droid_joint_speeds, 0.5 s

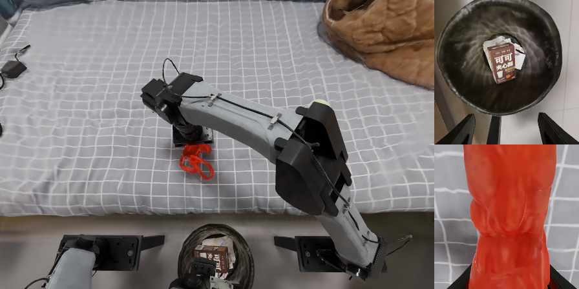R joints 54 138 122 -70 9 49, 305 65 599, 15 -5 -99, 8 -99 6, 60. L joints -108 125 40 3 -1 -11, -84 38 411, -2 -14 -99, -99 12 0, 70. Camera 57 -3 1113, 41 1 -91, 0 -100 -1

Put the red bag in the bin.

[-0.03, -0.65, -0.77, 0.19, -0.07, -0.57, 0.42, 0.07, -0.61, 0.02, -0.69, -0.01, -0.33, 0.23]
